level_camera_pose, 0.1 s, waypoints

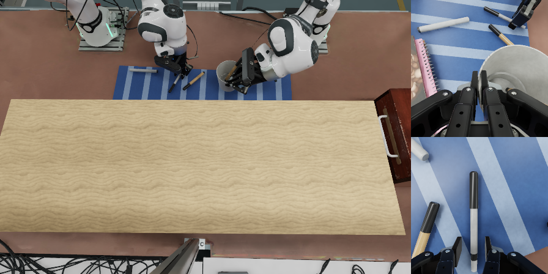R -130 1017 664, -5 99 -10, -89 0 45, 36. L 91 887 537, -71 69 11, 1 -14 99, 7. Camera 1034, -1 95 32, 100 1 0
R467754416495599490411500545036 L523722384429569511501486599007

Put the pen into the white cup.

R467754416495599490411500545000 L523722384429569511502486599000
